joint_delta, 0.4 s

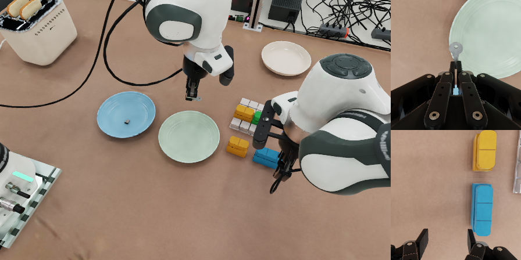R joints 45 -4 8 -155 0 151 -31, 243 -200 107, 0 0 -100, 99 -10 0, 58. L joints -18 26 -32 -113 21 125 12, 387 106 122, -4 16 -99, -97 -25 0, 5. Camera -98 -70 719, 52 17 -84, 31 -95 0

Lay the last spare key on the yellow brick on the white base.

R500500500500500500500501 L421639520694561419538495
